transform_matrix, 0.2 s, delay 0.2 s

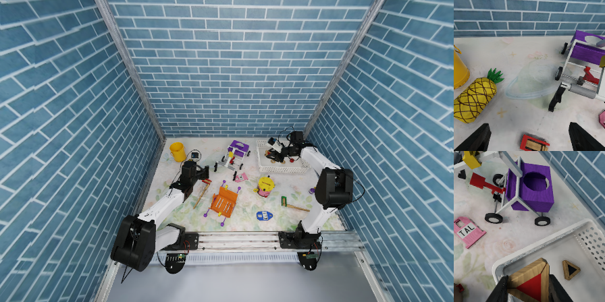R 440 -201 164, 42 63 -66, 88 -47 11, 41. L 349 213 156, 85 -17 -49, -15 -98 9, 82. Camera -138 74 864, 65 -1 -76, -1 -100 1
right matrix: 0.239 0.876 0.418 0.440 0.624 -0.469 0.625 -0.201 0.744 0.111 -0.659 0.164; gripper: 0.041
left matrix: 0.502 -0.147 0.852 0.349 0.008 -0.985 -0.174 0.213 0.865 0.094 -0.493 0.156; gripper: 0.082

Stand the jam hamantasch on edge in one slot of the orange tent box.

right matrix: -0.024 0.909 0.415 0.386 0.532 -0.340 0.775 -0.154 0.846 0.240 -0.476 0.189; gripper: 0.031
left matrix: 0.666 -0.261 0.699 0.338 -0.013 -0.941 -0.339 0.157 0.746 0.217 -0.630 0.178; gripper: 0.081
